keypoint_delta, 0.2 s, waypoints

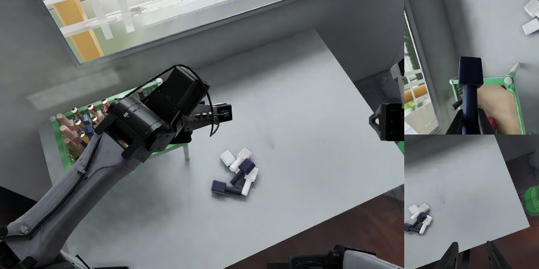R 366 557 269, -4 88 48, 100 2 5, 35. L -50 593 304, 9 82 57, 11 56 -82, 17. Camera 878, 0 92 39, 100 0 0

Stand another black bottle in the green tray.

R500500500495500500504500500 L482491508475501498490522473
